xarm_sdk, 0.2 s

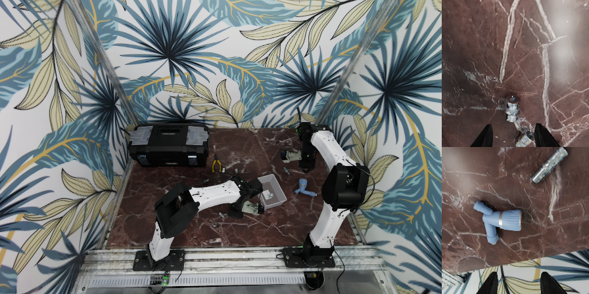R 355 -357 142, -9 -25 -96, 94 -35 0, 38. L 180 -12 53, 0 0 -100, -98 19 0, 39. Camera -91 64 896, 61 -2 -79, -2 -100 1
right.set_servo_cartesian([354.9, -357.5, 141.7, -179.8, 15.2, 69.8])
right.set_gripper_position(353)
left.set_servo_cartesian([180.1, -12.3, 52.5, 179.8, -0.3, -101.2])
left.set_gripper_position(364)

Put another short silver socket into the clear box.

right.set_servo_cartesian([354.9, -357.5, 141.4, -179.8, 15.2, 69.9])
right.set_gripper_position(356)
left.set_servo_cartesian([179.8, -11.5, 53.5, 179.5, 0.3, -101.2])
left.set_gripper_position(369)
